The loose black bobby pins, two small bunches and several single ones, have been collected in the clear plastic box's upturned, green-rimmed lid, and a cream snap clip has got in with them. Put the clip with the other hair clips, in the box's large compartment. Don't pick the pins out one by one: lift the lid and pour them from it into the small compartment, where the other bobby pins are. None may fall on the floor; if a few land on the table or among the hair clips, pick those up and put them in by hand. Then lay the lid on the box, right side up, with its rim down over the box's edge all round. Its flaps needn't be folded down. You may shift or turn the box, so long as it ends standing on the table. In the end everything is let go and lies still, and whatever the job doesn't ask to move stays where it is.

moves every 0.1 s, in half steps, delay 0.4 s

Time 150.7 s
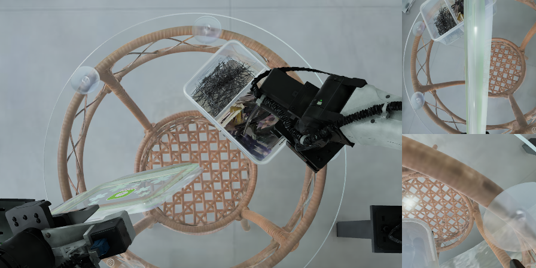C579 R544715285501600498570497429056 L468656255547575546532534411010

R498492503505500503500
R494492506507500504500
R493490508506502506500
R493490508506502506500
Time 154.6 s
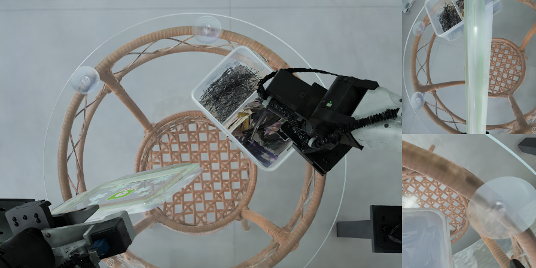C579 R546712284502600497570497428055 L468656255547575546532534411010

R493506503502500501491
R493506503503500499486
R493508503501500498490
R493508503501500498488
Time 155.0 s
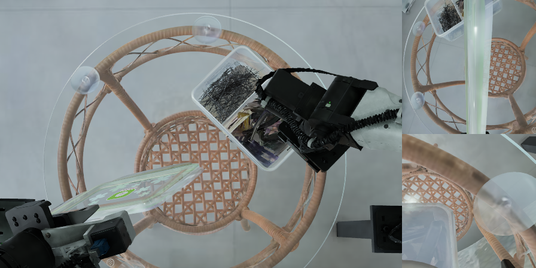C579 R545711284500600498570499428041 L468656255547575546532534411010

R494508506501500498493
R498510503
R501512503
R502512501
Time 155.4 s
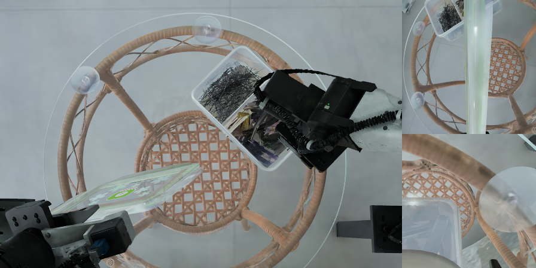C579 R544711284499600499570500429023 L468656255547575546532534411010

R502512501
R503512502
R504512500
R504510500
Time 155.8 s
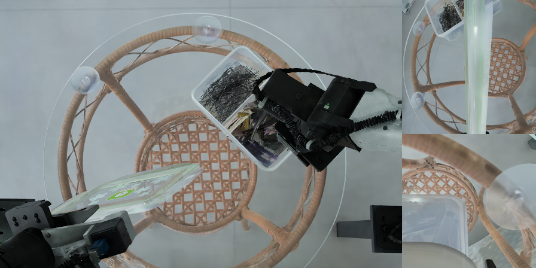C579 R543711285498600500570502429018 L468656255547575546532534411010

R503506502
hold
hold
hold
hold
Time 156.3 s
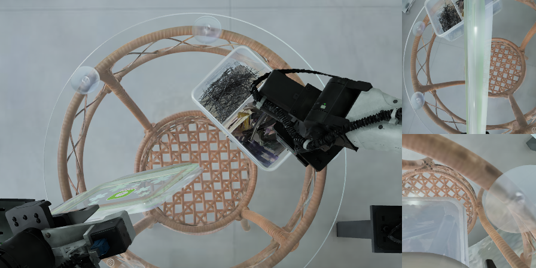C579 R543712285499600500570500429018 L468656255547575546532534411010

R500502500
R500506500
R500510500
R500512500
R501514498
R504516498
R504518498
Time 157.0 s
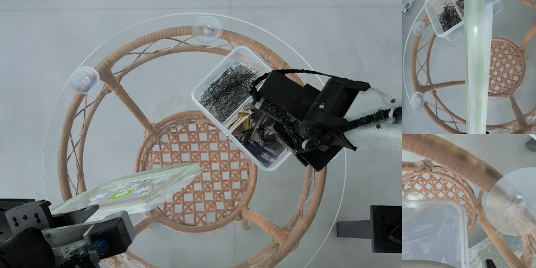C579 R543712285500600500570500429018 L468656255547575546532534411010

R504522498
R504522498
R507522497
R507522497
R507522497
R507522497
R507522497
R507522497
R507522497
R507514497
R507506497
R508498495498500499505
R505488496500500500505
R505486496500500500506
R506482494
R510484492500500500506
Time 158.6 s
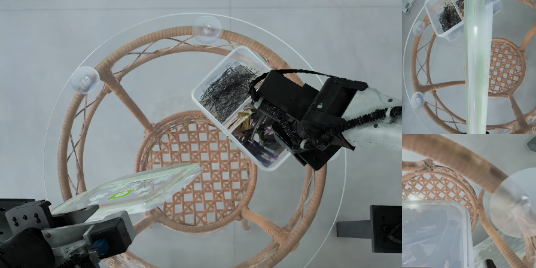C579 R542713285499600500570500429019 L468656255547575546532534411010

R513486489500500500505
R515488486498500499507
R518490485
R519492484498500499505
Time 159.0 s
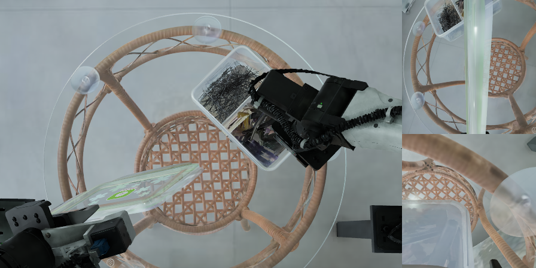C579 R542713285499600500570500429027 L468656255547575546532534411010

R520494482
R520494482
R518494483
R516494484
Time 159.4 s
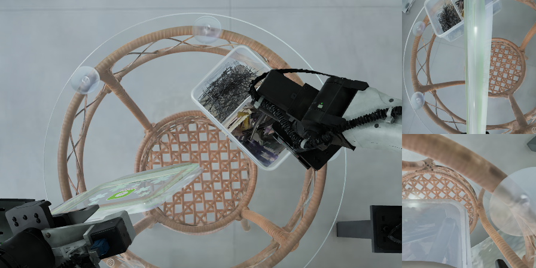C579 R542712285499600500570500429035 L468656255547575546532534411010

R516494484
R514496488
R511498490
R509500494
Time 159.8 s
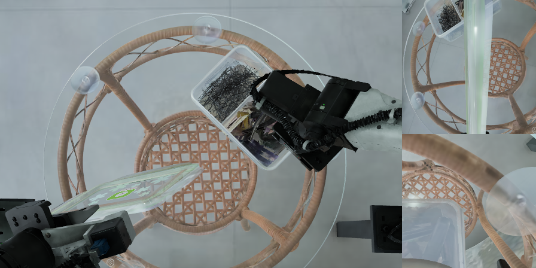C579 R543712285499600500570501429037 L468656255547575546532534411010

R507502492
R505500496
R502500497
hold
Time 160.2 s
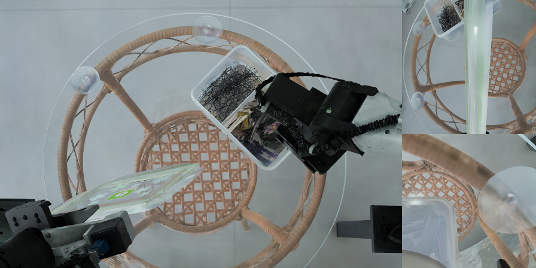C579 R544711284499600501570501429037 L468656255547575546532534411010

hold
hold
hold
R498502499
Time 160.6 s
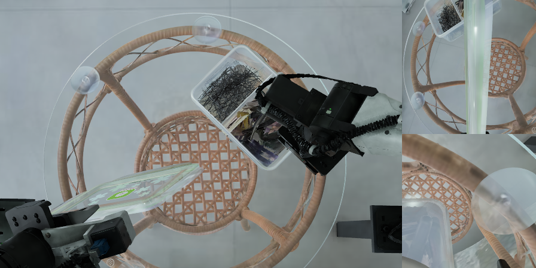C579 R545712283500600500570500429037 L468656255547575546532534411010

R497504501
R497506501
R497510501
R497512501
R497514501
R497516501
R496518502
R496520502
R496520502
R496522502
R496522502
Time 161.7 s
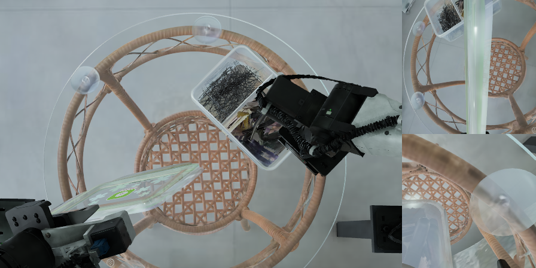C579 R545712283500600500570500429037 L468656255547575546532534411010

R495520504
R495520504
R495518504
R495520504
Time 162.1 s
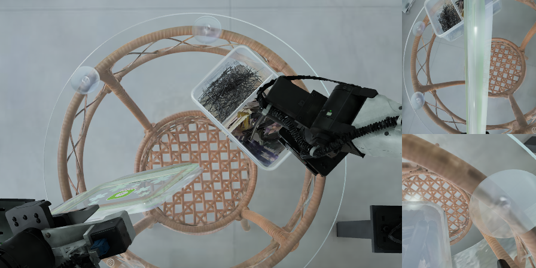C579 R545713283499600500570500429037 L468656255547575546532534411010

R495520504
R496516502
R496508502
R496504502
R496504502
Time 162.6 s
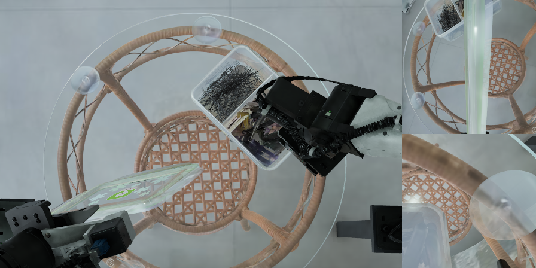C579 R545714283500600500570500429037 L468656255547575546532534411010

R497504501
R497504501
R500504500
hold
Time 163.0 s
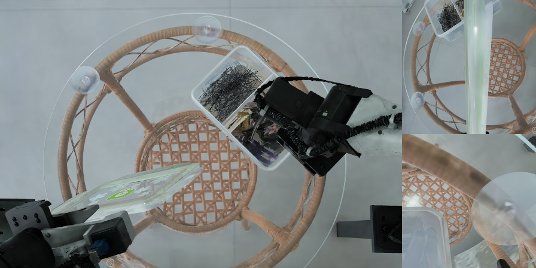C579 R545715283500600500570500429037 L468656255547575546532534411010

R500502500496498495500
R501502498490498489500
R501500498484498484500
R504498498481498481500
R504498498479498480500
R507498497479498480500
R507498497481498481500
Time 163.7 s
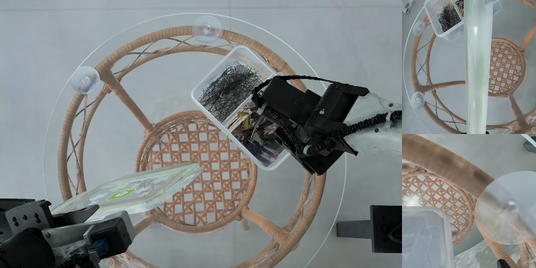C579 R544715283502600498570498429037 L468656255547575546532534411010

R508500498482498484500
R507500500487498490500
R507502500492498493500
R505504499498498499500
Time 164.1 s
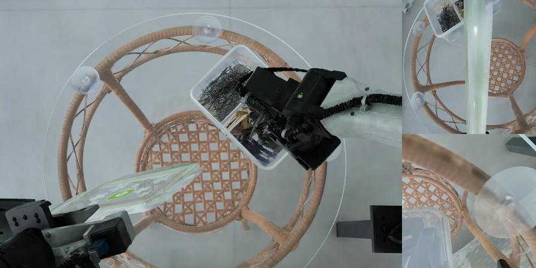C579 R544714283511599490569485429037 L468656255547575546532534411010

R505504499505498503500
R505504499509498508500
R505504499513498513500
R505504499516498516500
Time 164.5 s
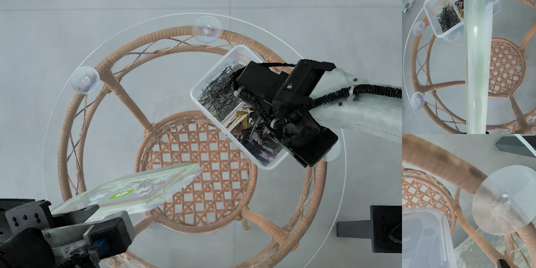C579 R544714283515598485568479430037 L468656255547575546532534411010

R507502500518498516500
R507502500520500514500
R506500501519500511500
R506498501513500506500
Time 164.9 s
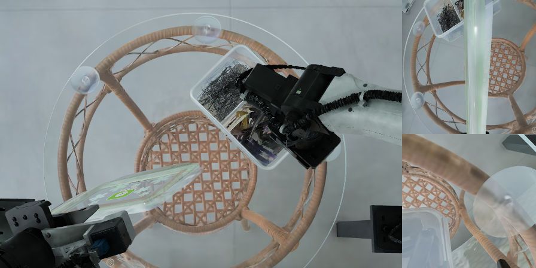C579 R544714283509599489569486429037 L468656255547575546532534411010

R506498501508500502500
R506498501
R506496501
R507496500
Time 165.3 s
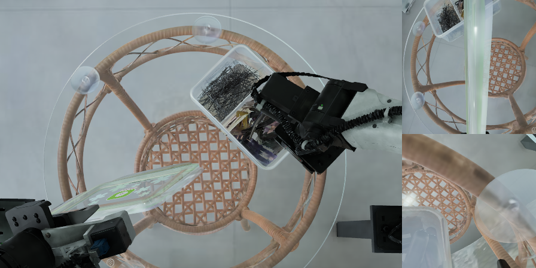C579 R544715283500600497570498429037 L468656255547575546532534411010

R507496500
R507496500
R507496500
R503496502
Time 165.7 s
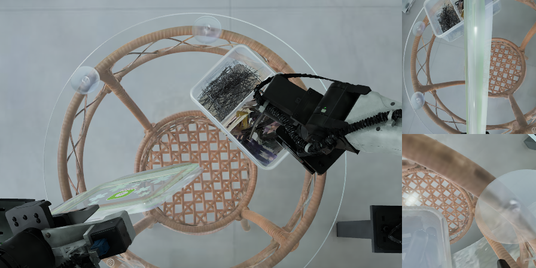C579 R544715283499600498570499429037 L468656255547575546532534411010

R502496504
R500496504504500498491
R496496507504500498491
R496496507504500498489
R497494505502500497494
R497494505501500494492
R497494505501500494495
R497494505500500496493
R498494503
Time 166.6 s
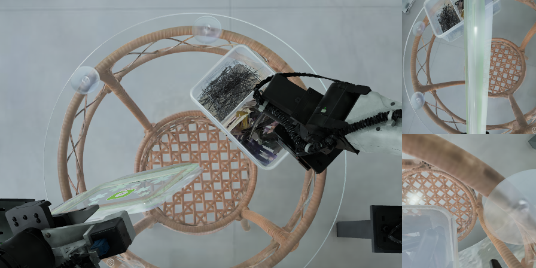C579 R543715284497600499570501429024 L468656255547575546532534411010

R499494502500500496495
R501494503
R502494501
R502494501
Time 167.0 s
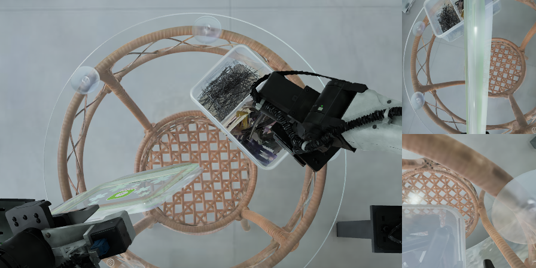C579 R542715285497600500570502429015 L468656255547575546532534411010

R502494501
R501494503
R501494503
R501494503
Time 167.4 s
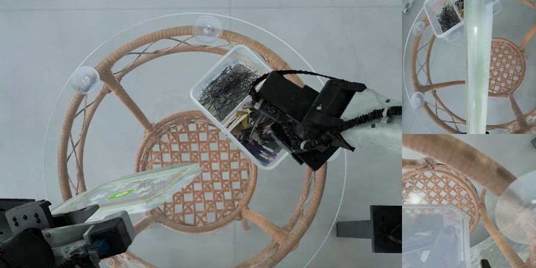C579 R542715285497600500570502429011 L468656255547575546532534411010

R501494503
R501494503
R501494503
R501494503
R501494503
R501494503
R501494503
R501494503
R501494503500500496495
R501494503500500496495
R503494499
R505494499
R505494499
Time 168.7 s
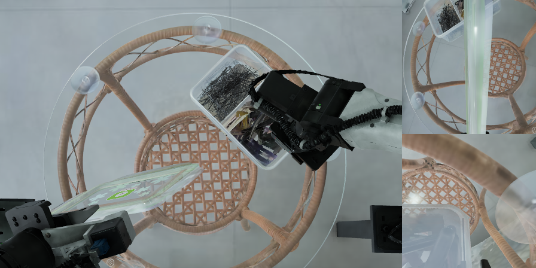C579 R541715286498600500570502429009 L468656255547575546532534411010

R505494499
R505496499
R504496500
R504496500
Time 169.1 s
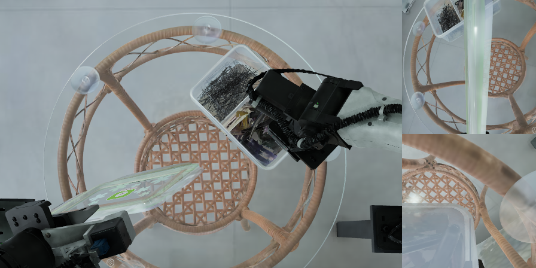C579 R541715286498600499570501429003 L468656255547575546532534411010

R503496499
hold
hold
hold
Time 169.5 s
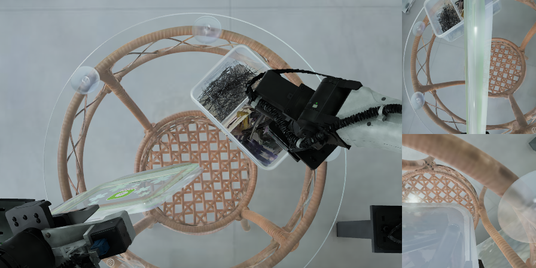C579 R541715286499600500570500429003 L468656255547575546532534411010

hold
R499498502502500501507
R497498501502500501507
R496498502501500503505
R493498503
R493498503
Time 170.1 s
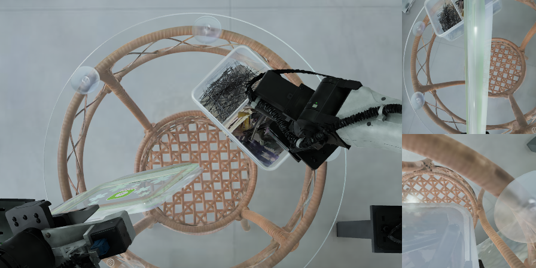C579 R542714285500600499570499429004 L468656255547575546532534411010

R493498503
R493498503
R493498503
R493498503
R493498503
R493498503
R493498503
R493498503
R495498501
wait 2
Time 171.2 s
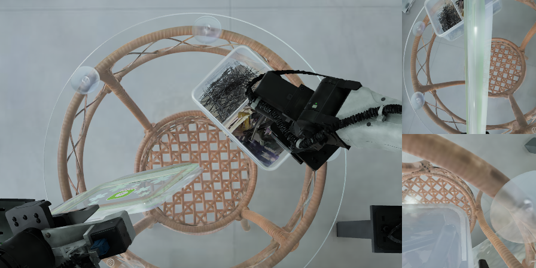C579 R542714285501600499570499429009 L468656255547575546532534411010

hold
hold
hold
hold
